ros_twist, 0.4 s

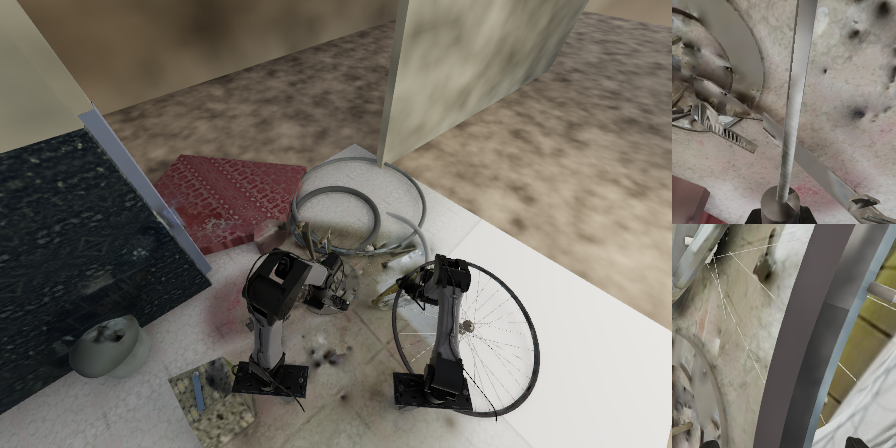R 463 -244 116, 58 37 -72, -29 -74 -61, 62. L 271 130 331, 10 12 -99, -95 30 -6, 16. Camera -120 32 1276, 62 4 -78, 6 -100 0

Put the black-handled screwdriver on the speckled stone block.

right_twist: {linear: {x: 0.018, y: -0.013, z: 0.008}, angular: {x: -0.12, y: -0.15, z: 0.06}}
right_gripper: {position: 0.066}
left_twist: {linear: {x: -0.014, y: 0.103, z: 0.072}, angular: {x: -0.03, y: 0.01, z: 0.46}}
left_gripper: {position: 0.000}
